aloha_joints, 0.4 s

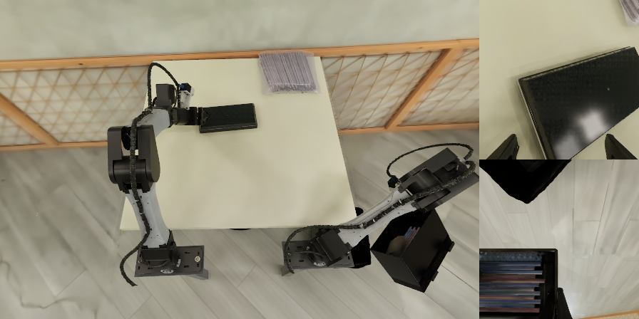R joints -63 139 93 -44 17 -105, 149 -639 -76, -26 -13 -96, 65 -76 -7, 2. L joints 0 121 82 -15 28 2, 513 145 65, 51 -48 -71, -32 -88 36, 78. Camera -102 -1 859, 47 0 -89, -4 -100 -2
[-0.004, 2.107, 1.429, -0.267, 0.495, 0.043, 0.84, -1.107, 2.433, 1.622, -0.762, 0.295, -1.825, 0.03]

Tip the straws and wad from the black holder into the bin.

[-0.004, 2.107, 1.429, -0.267, 0.495, 0.043, 0.83, -0.923, 2.467, 1.444, -0.430, 0.764, -1.755, 0.00]
